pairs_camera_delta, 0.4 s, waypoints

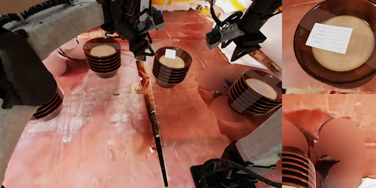R 313 -149 452, 2 48 88, -17 -86 48, 64. L 39 -187 510, 72 24 66, 10 89 -44, 64. Camera 465, 7 -63 -78

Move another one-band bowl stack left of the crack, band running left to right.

R: position x=-38 y=-32 z=+47 rotation rx=+0.1 ry=-17.7 rz=+13.5 grip=+1 | L: position x=-3 y=+3 z=+3 rotation rx=-0.3 ry=-0.2 rz=-0.2 grip=+1
